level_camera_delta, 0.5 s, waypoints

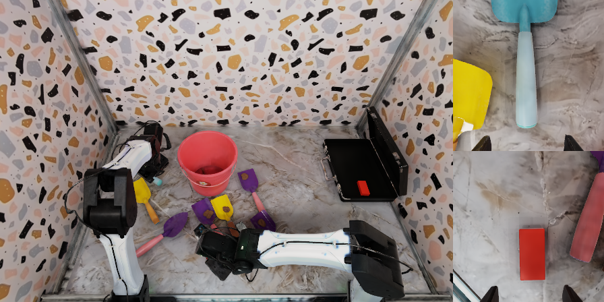R -22 799 256, -28 93 25, 65 -1 76, 50. L -274 794 568, -19 95 26, 56 -11 82, 53. Camera 876, 0 76 65, 100 0 0

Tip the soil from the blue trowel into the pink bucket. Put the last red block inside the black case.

R491527511501501501496 L492529510501501504487
